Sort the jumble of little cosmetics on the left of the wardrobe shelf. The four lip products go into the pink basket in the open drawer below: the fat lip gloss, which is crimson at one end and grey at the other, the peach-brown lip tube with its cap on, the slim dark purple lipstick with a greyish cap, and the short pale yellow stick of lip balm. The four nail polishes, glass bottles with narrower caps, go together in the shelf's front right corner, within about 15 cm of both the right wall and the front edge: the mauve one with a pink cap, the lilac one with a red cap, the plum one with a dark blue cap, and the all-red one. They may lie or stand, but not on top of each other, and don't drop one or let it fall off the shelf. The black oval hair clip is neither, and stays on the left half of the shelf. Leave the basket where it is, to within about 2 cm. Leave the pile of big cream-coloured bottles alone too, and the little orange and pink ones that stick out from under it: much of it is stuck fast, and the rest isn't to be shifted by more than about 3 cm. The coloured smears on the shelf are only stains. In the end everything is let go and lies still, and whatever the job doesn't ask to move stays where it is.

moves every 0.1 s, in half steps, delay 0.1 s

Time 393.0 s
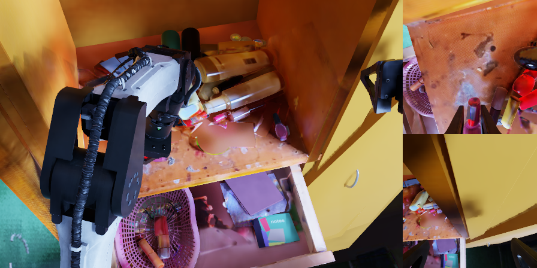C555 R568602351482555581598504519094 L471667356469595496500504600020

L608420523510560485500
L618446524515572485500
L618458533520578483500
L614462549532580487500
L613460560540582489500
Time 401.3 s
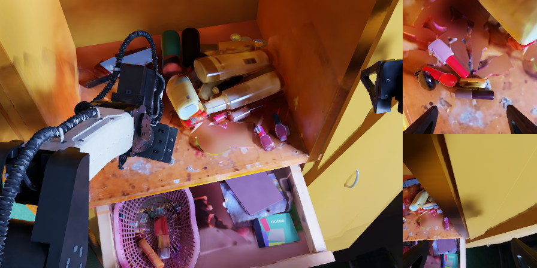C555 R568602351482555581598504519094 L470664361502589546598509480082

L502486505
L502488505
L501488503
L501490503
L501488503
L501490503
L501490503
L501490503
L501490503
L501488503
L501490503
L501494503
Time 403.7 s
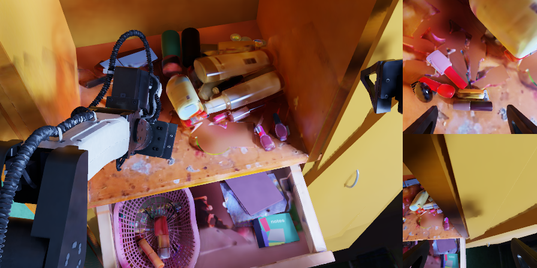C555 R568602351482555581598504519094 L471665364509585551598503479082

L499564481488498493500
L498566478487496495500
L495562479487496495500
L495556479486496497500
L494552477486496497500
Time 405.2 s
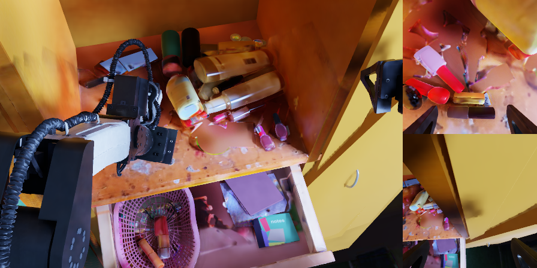C555 R568602351482555581598504519094 L472670364511586550598500478082

L496530482490496497500
L496530482490496497500
L496530482489496499500
L496530482489496499500
L496530482489496499500
L496530482489496499500
L496530482489496499500
L496528482491498500500
L497522485494498499500
L498512492
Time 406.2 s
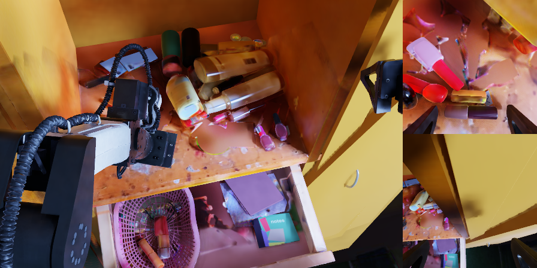C555 R568602351482555581598504519094 L471673363511587548598499479082

L497506496
L497506496
L499506497
L499506497
L497506496
L497506496
L499506497
L499506497
L499506497
L497506496
L499502497498500499495
L500498500500500500495
L501500498500500500494
L503500499500500500494
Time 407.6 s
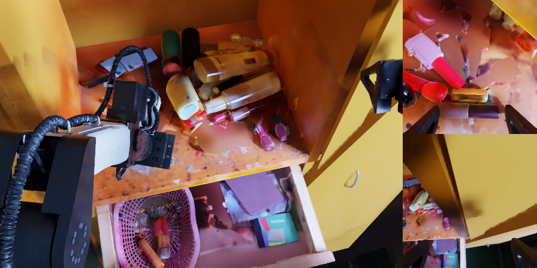C555 R568602351482555581598504519094 L471673363511587548598499480078

L501500498500500500494
L501500498500500500494
L501500498500500500494
L501500498500500500494
L501500498500500500494
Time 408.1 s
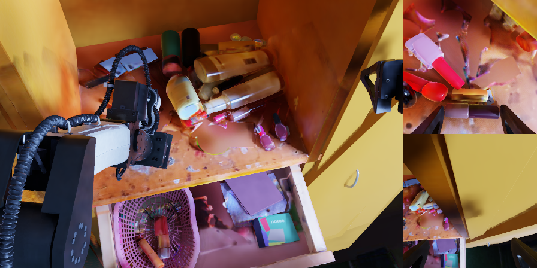C555 R568602351482555581598504519094 L471673363511587548598499480067

L501500498500500500494
L501500498500502500494
L501500498500502500494
L501500498500502500494
L501500498500502500495
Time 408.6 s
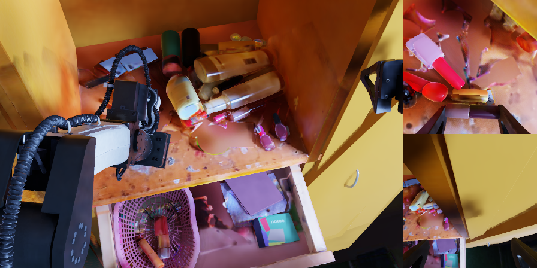C555 R568602351482555581598504519094 L471673363511587548598499480060

L501500498498502499507
L501466498
L501432498
L511402470496510507500
L521374448498520512500
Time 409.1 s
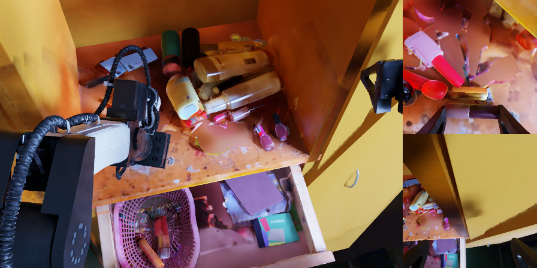C555 R568602351482555581598504519094 L471672362511588546598498480060

L534390414498540526500
L545426390492556536500
L542476373485568549500
L530514362481570558500
L517536369480572564500
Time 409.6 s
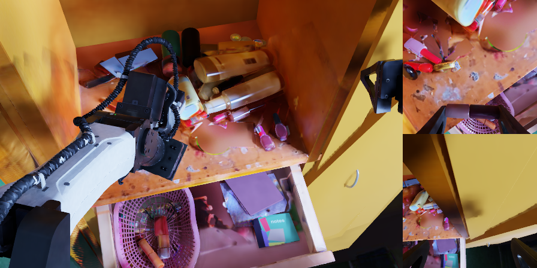C555 R568602351482555581598504519094 L480658347511590541589509455060

L511538386484574564500
L504554412485574562500
L496568430485574562500
L489588456485572558500
L487608477483570557500
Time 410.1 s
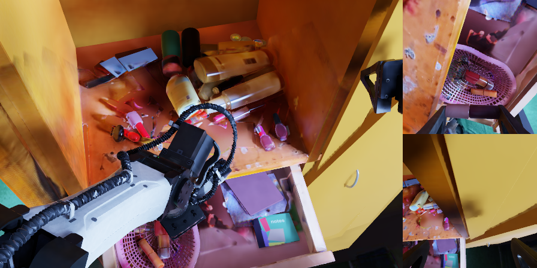C555 R568602351482555581598504519094 L486671326497596527553524419060

L488608498488560539500
L494598511492552523500
L501574519496536503500
L507560522499526488500
L507544522499516484500
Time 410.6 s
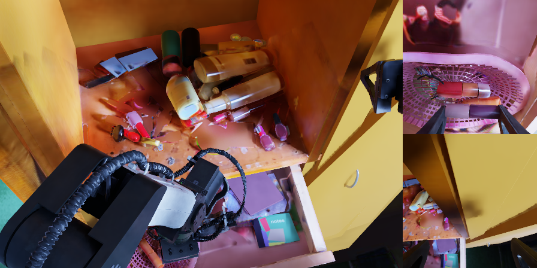C555 R568602351482555581598504519094 L484693323486598517522519404060

L508536515499512481500
L511520508498510487500
L512508504499508493500
L508502502499508497516
L503502499498508499516
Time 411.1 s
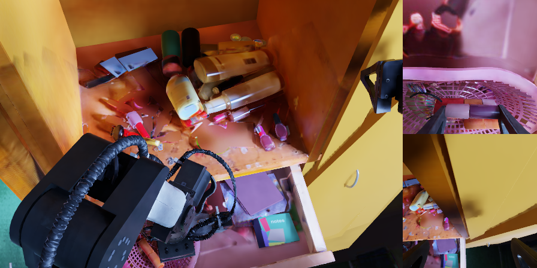C555 R568602351482555581598504519094 L485698325495598517521518404063

L502502496497506501510
L499502493495506502500
L499502493495506502500
L498502492495506502500
L498502492495506502500
L498502492496506503500
L497502494496504503500
L497502494496504503500
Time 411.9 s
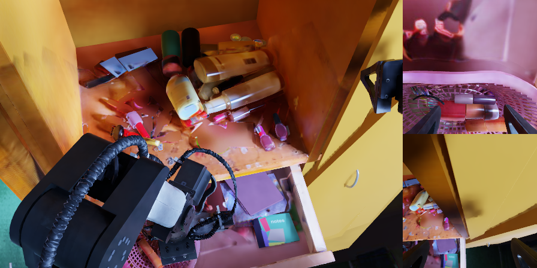C555 R568602351482555581598504519094 L485698326497598518520518404075

L497502494496504503500
L497502494496504503500
L497502494496504503500
L497502494496504503500
L497502494496504503500
L497502494496504503500
L497502494496504503500
L497502494
L498502495
L498502495
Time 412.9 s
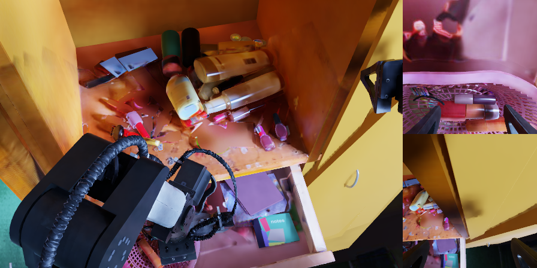C555 R568602351482555581598504519094 L485698326497598518518518403075

L497502496
L497500496
L497500496
L497500496
L499466497
L499432497
L501382498496504498500
L504340509500508496500
L503322511497518494500
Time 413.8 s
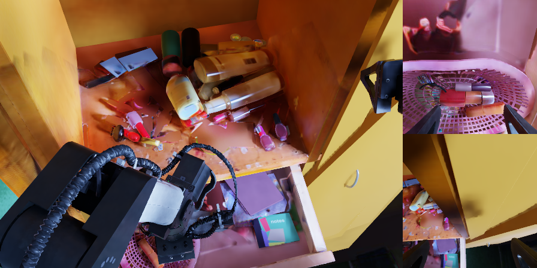C555 R568602351482555581598504519094 L485689325497598517517518403075

L494326499489526494500
L478346507482534500460
L469358520479540505460
L458386554480544508473
L451418576479546509493
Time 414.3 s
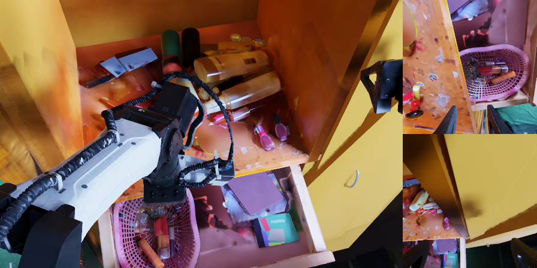C555 R568602351482555581598504519094 L484656337503598520503520402035

L446464589477546513500
L446486594477544513500
L461506586482540504500
L472522578487534495500
L488538544486524484500
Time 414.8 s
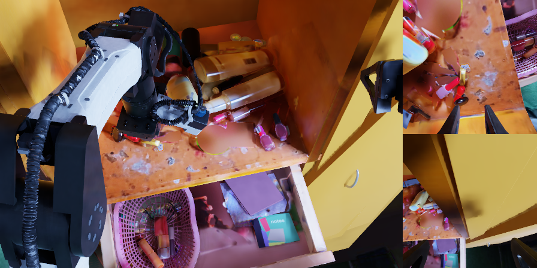C555 R568602351482555581598504519094 L474651362501599513481513403030

L502546522488516476500
L511538508491510475500
L517528511495508475500
L517514511499506481500
L515506510500504487500
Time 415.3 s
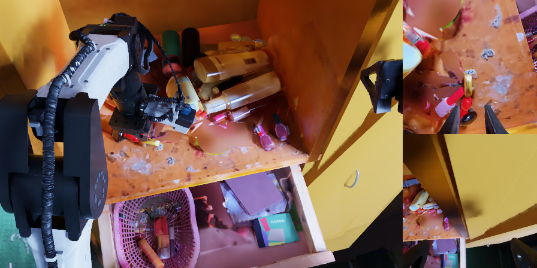C555 R568602351482555581598504519094 L472660366513599506475509403030

L511498508502502492500
L510496507504502493500
L507496508
L508496506
L505496503
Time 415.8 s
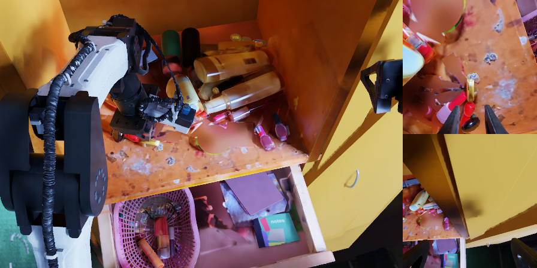C555 R568602351482555581598504519094 L473661367516599506474510404030

L505496503
L505496503
L505496503
L505496503
L505496503
L504496502
L503498504
L501498503
hold
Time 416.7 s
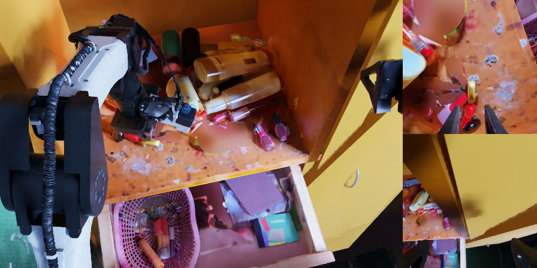C555 R568602351482555581598504519094 L473661367518598506474510404030

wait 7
L502510501499500497500
L503524499
L503534499499500493500
L503544495498500492500
L502548492494500490500
L503546495496500491500
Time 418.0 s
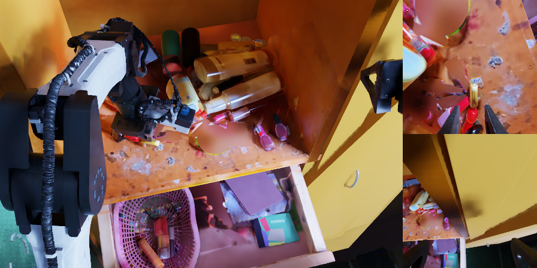C555 R568602351482555581598504519094 L473664368521598507475512404030

L505542496496500491500
L506538494496500491500
L506536494495500493500
L506536494497500494500
L505534491496500495500
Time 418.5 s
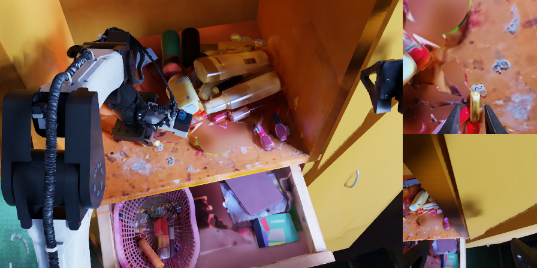C555 R568602351482555581598504519094 L473669369526596507476513404030

L503532490496500495500
L503526490
L502520488
L502516488
L501516485494502499500
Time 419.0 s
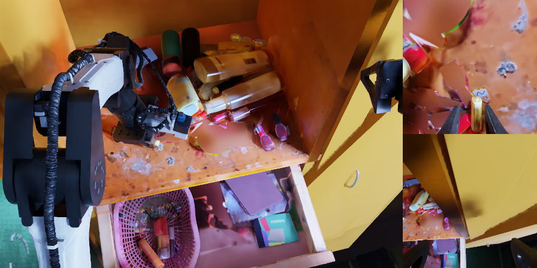C555 R568602351482555581598504519094 L474672370527596508476514404030

L501516485494500499500
L501516485494500499500
L501516485494500499500
L501516485494500499500
L501516485494500499500
L501516485493500501500
L501516485493500501500
L500514487
L500510487
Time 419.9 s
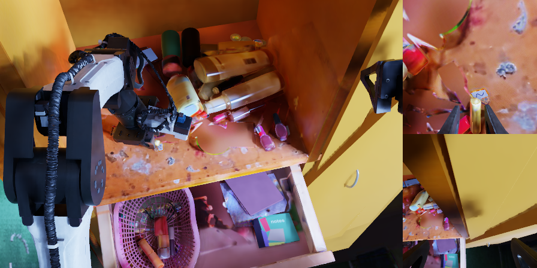C555 R568602351482555581598504519094 L474672369528596507476514404030

L499510488
L499510488
L502510488
L502508488
L499510488
L499508488
L499508488
L499508488
L500510487
L501504494498500499470
L500498500500500500470
L500498500500500500488
L500498500500500500488
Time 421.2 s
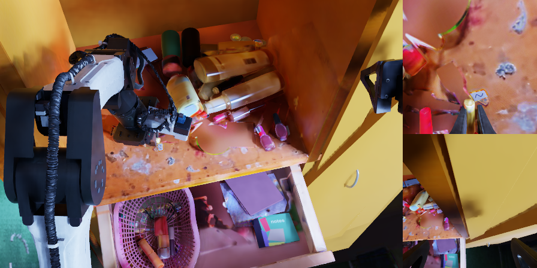C555 R568602351482555581598504519094 L474672369528596507476514404013

L500464500500500500488
L500430500
L510406464499492502490
L519394426498484504490
L533414375494466506490
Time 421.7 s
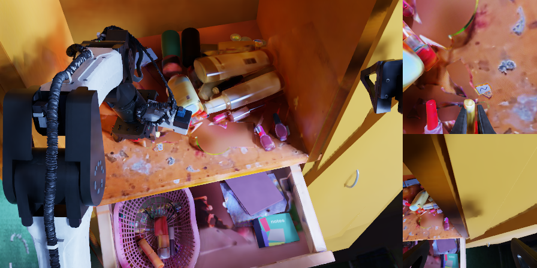C555 R568602351482555581598504519094 L474667369528596507477514404013

L539434353495452509490
L546464353500440513490
L541484372505430516490
L531502394514422521490
L524510408521418525490
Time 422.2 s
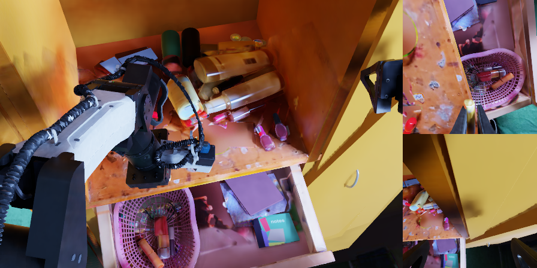C555 R568602351482555581598504519094 L482661336521598505501505400013

L517538430529416527490
L512558448533414527490
L502586479538416522490
L498598508544418519490
L497600535541430508490
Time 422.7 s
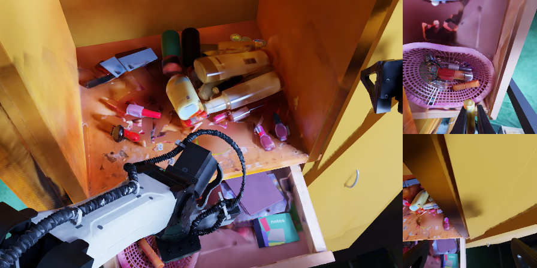C555 R568602351482555581598504519094 L487676314499599513536512408013

L499596545537440499490
L505572550530458486490
L512552550524474476490
L517534545520484475490
L516526538513488475490
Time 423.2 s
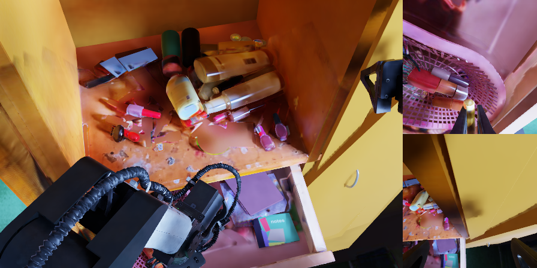C555 R568602351482555581598504519094 L485696315493598518559519421013

L517512527511494483490
L516502522511496488490
L511496517511498492516
L504494514509498496516
L502494510507496499513
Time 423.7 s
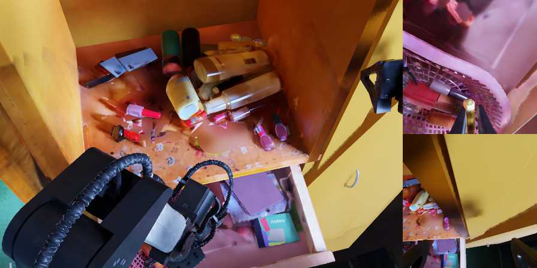C555 R568602351482555581598504519094 L487699317501598520562515423020

L500496509507496499500
L500496509507496499500
L500496509507496499500
L498496508507496499500
L498496508506496501500
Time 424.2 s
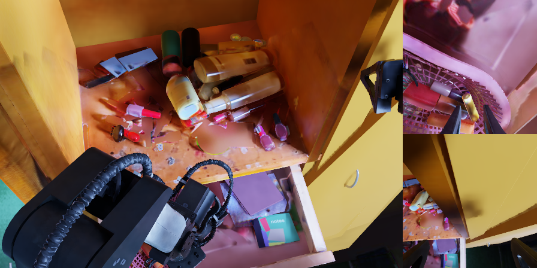C555 R568602351482555581598504519094 L487699318501598521563515424027

L498496508
L500494509
L500494509
L500494509
L500494509
L500494509
L500494509
L501494507
L501496507
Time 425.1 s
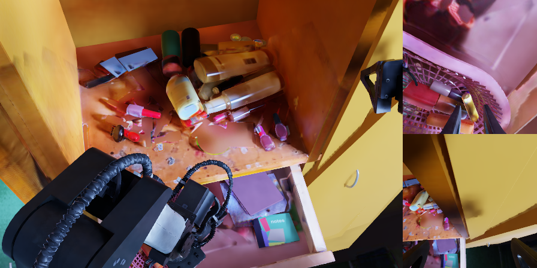C555 R568602351482555581598504519094 L487699318502598521563515424027

L501496507
L499494506
L499496506
L499496506
L499458506
L499420506
L499370506503488499500
L499338506501478498500
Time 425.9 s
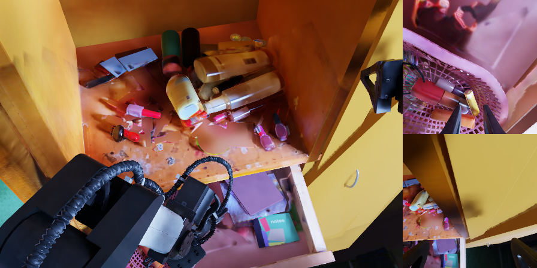C555 R568602351482555581598504519094 L487694318503597523564516425027

L490330502496460498500
L476340490489444499500
L455362503485430499513
L439378522482422500513
L422410558486414497507
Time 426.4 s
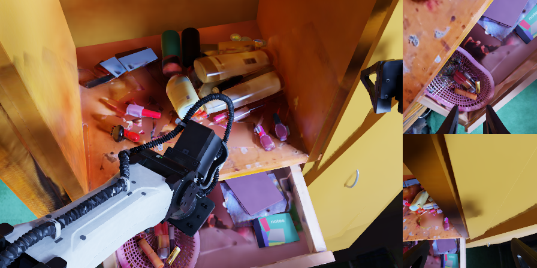C555 R568602351482555581598504519094 L489661326505596528583512446036

L418436581487412495500
L417474592487412500500
L422486599490414502500
L426484606499418506500
L424478614503418511500
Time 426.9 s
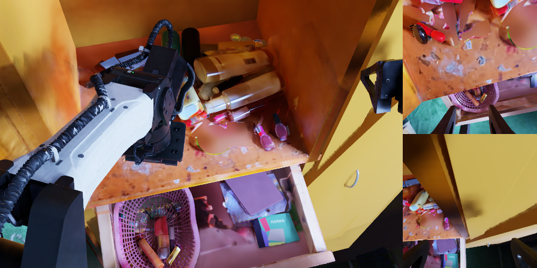C555 R568602351482555581598504519094 L477651348495597525600506497039

L419480618507422513500
L417486619508424515500
L422508604505434512500
L429528591502444508500
L449546557497462496500
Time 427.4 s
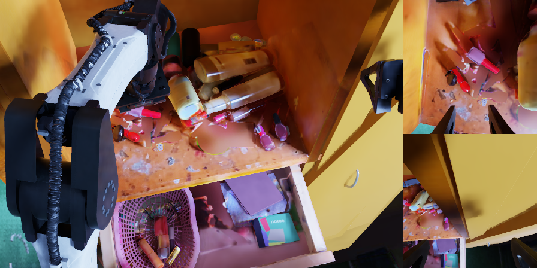C555 R568602351482555581598504519094 L466650376482595527591506541039

L467556532494476486500
L482548513494488481500
L494538515498494478500
L504524514499498484500
L506514514501500489500
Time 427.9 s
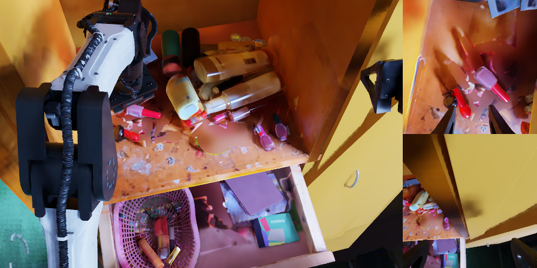C555 R568602351482555581598504519094 L460660381486597521585501553039

L506508510
L502504510
L499504511
L497504510
L497504510
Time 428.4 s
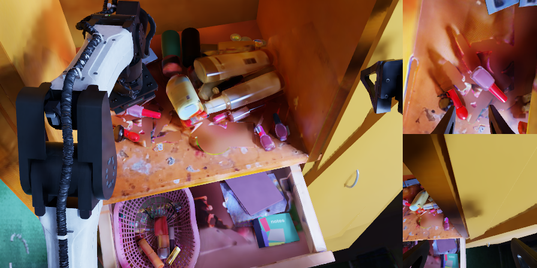C555 R568602351482555581598504519094 L461661381489597521585498553039

L497502510
L498504508
L498504508
L498504508
L496504507
L496504507
L496502507
L496502507
L497498510503480499505
L495494513506460497505
L494488515511434497500
L495486509513418498500
L493486505512414499500
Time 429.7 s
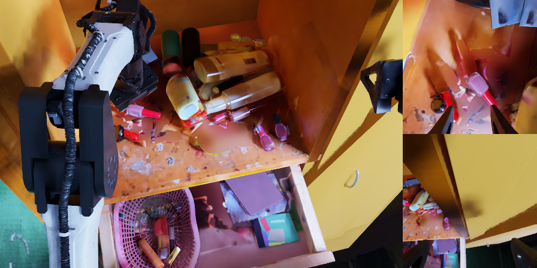C555 R568602351482555581598504519094 L461660385489596524573491568044

L492490498511414501500
L494498494508424502500
L495504493505432503500
L493512492503450504500
L492518494499466506500
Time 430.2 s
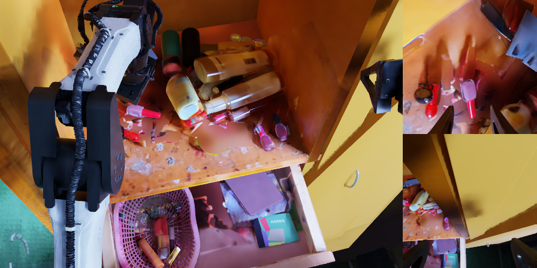C555 R568602351482555581598504519094 L461659388481595526534481592044

L492516489496480507500
L494510490495490509500
L496504491495494509500
L496500491495498509500
L496500491495498509500
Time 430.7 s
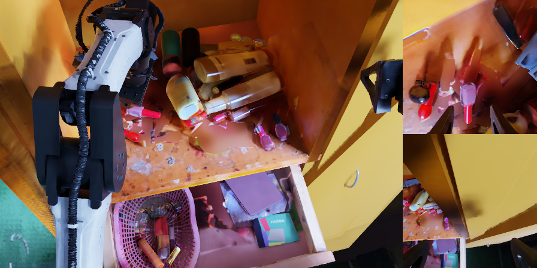C555 R568602351482555581598504519094 L461661388480595525523480595044

L496500491495500509500
L496500491495500509500
L496500491495500509500
L496500491495500509500
L498500492495500509500
L496500491495500509500
L496500491495500509500
L496500491495500509500
L499514488494500506500
L500526487495500504500
L502538488496500500500
L503542490495500497500
L505530503499500493500
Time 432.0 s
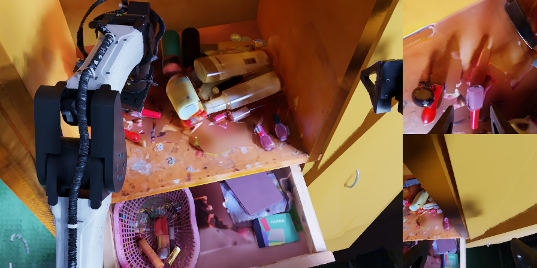C555 R568602351482555581598504519094 L461665385479595521522484596044

L507530508503500490500
L509536505499500488500
L508542502497500489500
L505538503498500490500
L501538503498500492500
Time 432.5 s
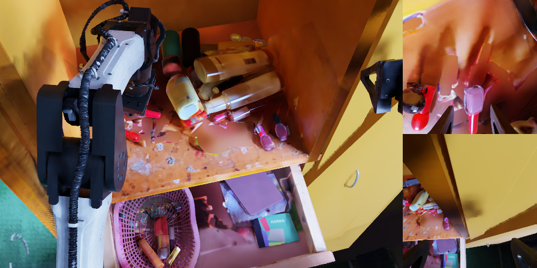C555 R568602351482555581598504519094 L462668387483596523522481596044

L497534501498500492494
L497534501497498494494
L496528498497498494500
L495524497
L496520495
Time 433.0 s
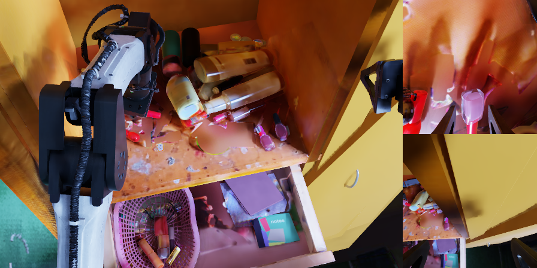C555 R568602351482555581598504519094 L463671388486596523521481596039

L494518494
L494516494
L494516494
L494516494
L494516494
L494516494
L494516494
L494516494
L496512495
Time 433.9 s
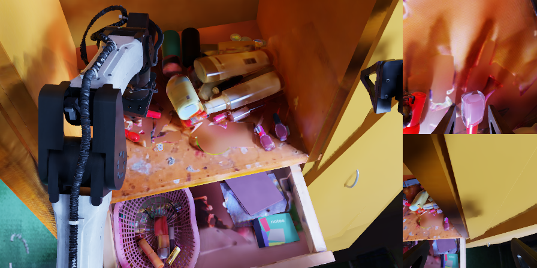C555 R568602351482555581598504519094 L463672388487597522521481596039

L500508496
L500508496
L500508496
L499508497
L499508497
L500508496
L500508496
L500508496
L499508497
L499508497
L501504498500500500495
L501500498500500500495
L500500500500500500494
L502500501500500500494
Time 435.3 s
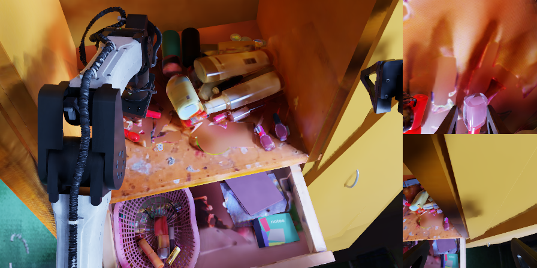C555 R568602351482555581598504519094 L462673387487597522520481596034

L502500501500500500494
L500500500500500500494
L502498501500500500494
L500498500500500500494
L500498500500500500494
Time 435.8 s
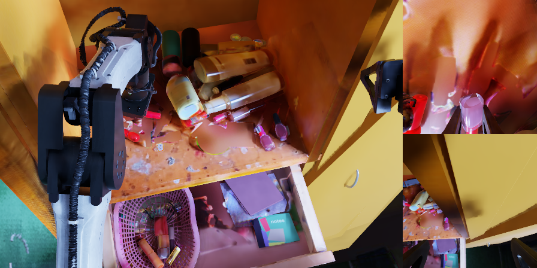C555 R568602351482555581598504519094 L462673387487597522520481596023

L500498500500500500494
L500500500500500500494
L500500500500500500495
L500462500500500500495
L500424500500500500507
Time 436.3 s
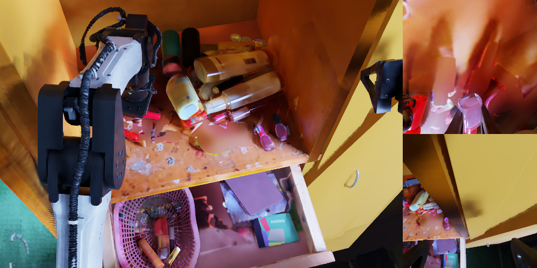C555 R568602351482555581598504519094 L462673387487597522520481596020

L509382480501516503500
L513356455499530506500
L526380400496556512500
L540390369499576515500
L566414372502592517500
